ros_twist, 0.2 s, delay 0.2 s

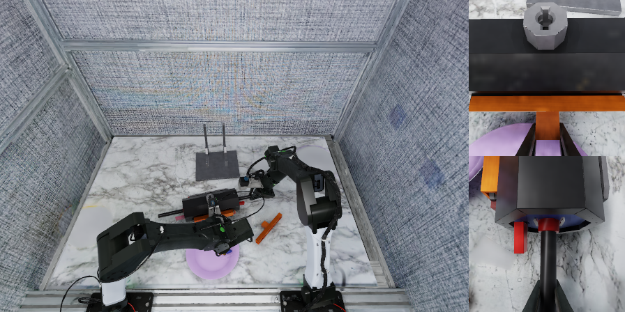R 371 -131 46, -12 56 -82, 98 21 0, 14. L 252 11 55, 68 17 -72, 23 -97 0, 22. Camera -126 -51 887, 65 -1 -76, -1 -100 1

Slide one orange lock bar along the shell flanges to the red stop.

right_twist: {linear: {x: 0.001, y: -0.006, z: -0.002}, angular: {x: -0.01, y: -0.01, z: 0.00}}
right_gripper: {position: 0.041}
left_twist: {linear: {x: -0.005, y: 0.013, z: 0.002}, angular: {x: 0.01, y: 0.02, z: 0.03}}
left_gripper: {position: 0.035}
